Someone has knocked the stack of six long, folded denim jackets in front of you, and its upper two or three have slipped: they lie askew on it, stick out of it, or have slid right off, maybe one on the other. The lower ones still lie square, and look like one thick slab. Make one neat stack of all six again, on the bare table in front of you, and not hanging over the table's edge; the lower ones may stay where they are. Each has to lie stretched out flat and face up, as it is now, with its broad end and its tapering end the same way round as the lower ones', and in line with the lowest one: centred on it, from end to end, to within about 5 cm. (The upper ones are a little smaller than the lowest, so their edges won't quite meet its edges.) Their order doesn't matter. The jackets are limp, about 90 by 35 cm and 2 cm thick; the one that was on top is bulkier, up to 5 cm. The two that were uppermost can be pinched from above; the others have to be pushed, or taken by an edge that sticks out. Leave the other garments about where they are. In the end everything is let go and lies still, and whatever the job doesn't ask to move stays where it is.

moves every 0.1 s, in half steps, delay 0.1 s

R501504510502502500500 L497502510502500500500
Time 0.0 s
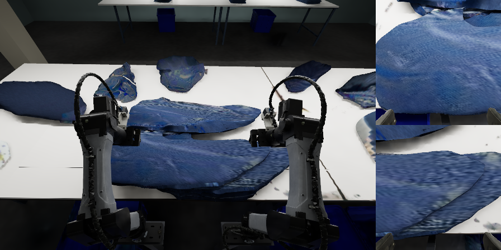C549 R577636347500588548600500500093 L441637346503589546600496501093

R502506518504502500500 L494506523504500500500
R502516540510506501500 L487512549508498501500
R501522558514508503500 L481520572512498501500
R503526574518510502491 L476524591516496501491
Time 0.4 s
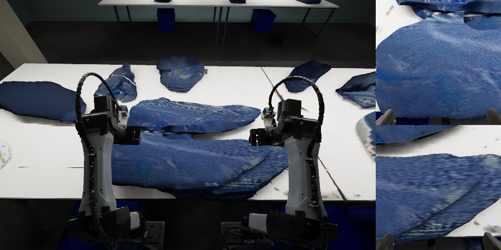C549 R577637349501587549600500498093 L440638349502588548600497501093

R504522584520512502491 L473520597520496502491
R506518586522514502495 L473514599522494502495
R506518588524514502495 L471510599524494502495
R506516588526514502495 L469512601524494502495
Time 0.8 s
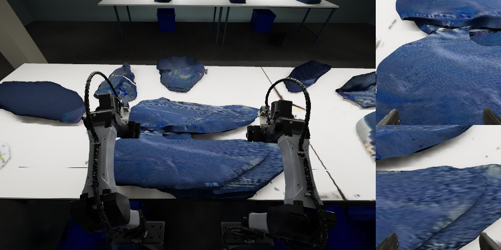C549 R577643360502583555600502494084 L437643362501585553600498501084

R506516588526514502500 L469514599524494502500
R504514590526514504495 L469514601524492500495
R504514590526514504495 L469512601524492500495
R504514590526514504500 L469510601524492500500
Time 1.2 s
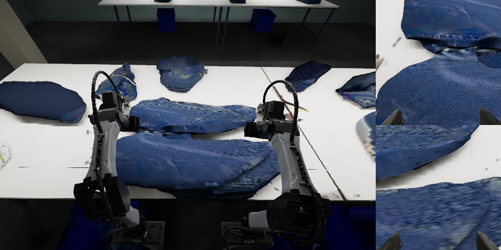C549 R578648371505578562599503488077 L433647376499580560600499503077

R504514588526514502495 L469510601524494502495
R506512588526514502495 L467508601526494502495
R506512588526514502500 L467504601526492502500
R506512588528514501495 L465500604528492501495
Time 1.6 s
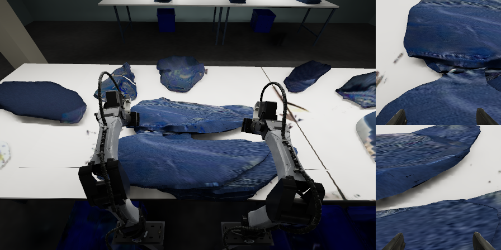C549 R579653383508572569598505483072 L430653390498576565600499504072

R504512588528514501495 L465496604528492501495
R504512586526514502500 L464488606530492503500
R506510588528514503494 L464484606532492503495
R506510586526514504494 L463484604530492503495
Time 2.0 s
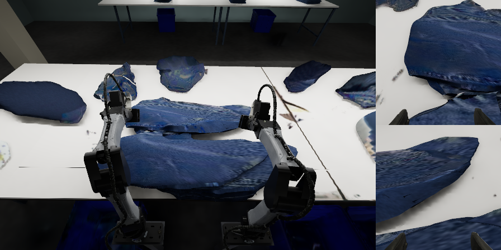C549 R580658394512566574597508478066 L427658403497570571600499506066

R505508578526512502500 L465486596528494501500
R502502560522510502500 L471482575524494502500
R501494552520508502500 L474480563522494502500
R502492546518508502500 L477478556520494502500
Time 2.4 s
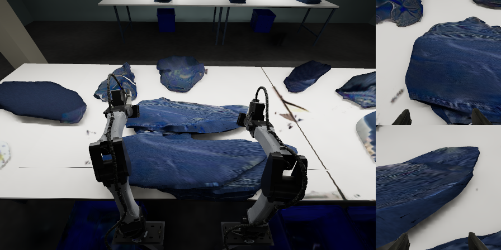C549 R580662404515560579596510474062 L423661415495564576600499507063

R500498544516508501500 L477476556520494502500
R500498540514508501500 L478482548516494501500
R497490536514506501500 L482486540514494501500
R499484532514504501500 L483484534512496501500
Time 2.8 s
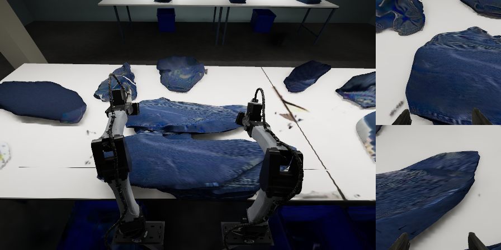C549 R581665408517557581595512472062 L422661421494560580600499508063

R499482530514504501500 L483484532512496501495
R499482530514504501500 L483482532512496501495
R499484530512504501500 L483484532512496501500
R497486530512504501500 L483486532512496501500
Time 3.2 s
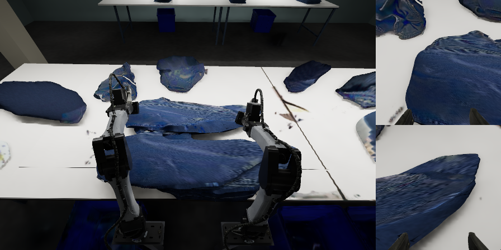C549 R581665410518554582595513471062 L421661424494558581600499508059

R496482526510504501500 L484486526510496501500
R496478522510502501500 L486484521510496501500
R496476518510502499500 L488482517510496499500
R498476518510502499500 L487482515510496499500
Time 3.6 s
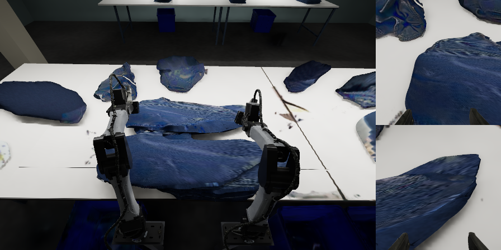C549 R581666412519554582595513470062 L421662426493557582600499508058

R498478516508502499500 L487482513508496499500
R496480516508502501500 L487484513508496499500
R495484514508500501500 L489486511506496501500
R497490508 L491492507
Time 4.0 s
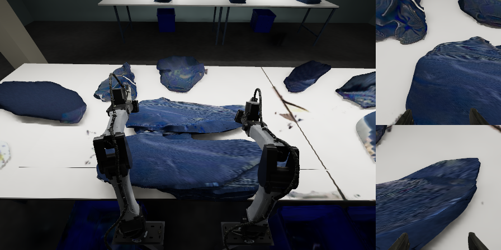C549 R581664413519552584594514470062 L420660427493555583600499509058

R500498504 L496498504
L498500502
hold
hold
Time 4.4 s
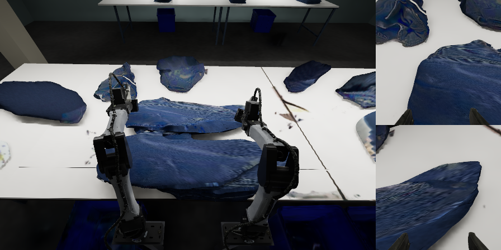C549 R581663414519550585594515470062 L419660428492554584599499510058

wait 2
L495502492498498498500
L493502487498494496500
L481504470493484491500
L471508452489476487500
L461510429484466483506
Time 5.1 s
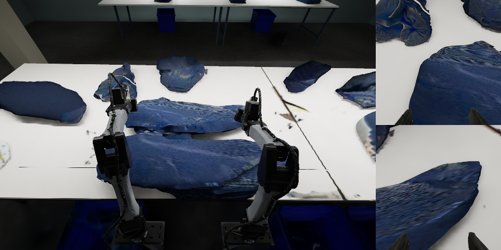C549 R581664414519550585594515470062 L417660427489555583599497515058

L456508412480460480506
L455498402480456478507
L452492400480454478500
L454502396478454476505
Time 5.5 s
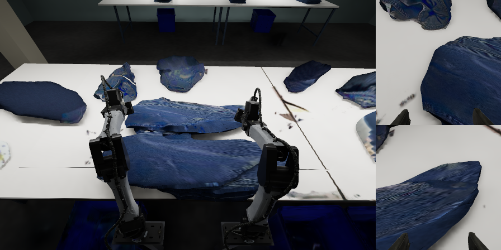C549 R581664414519550585594515470062 L409662418479562576594491533066

L456512394476452476500
L458516391475452474505
L460514389475452474500
L460508389475452474505
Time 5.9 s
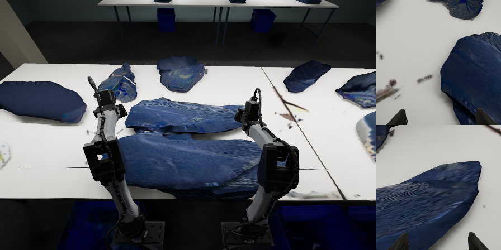C549 R581664414519550585594515470062 L401663406470571564582485555072

L460504389476452476500
L462496393478454476506
L464494395478454478500
L466498395478454476505
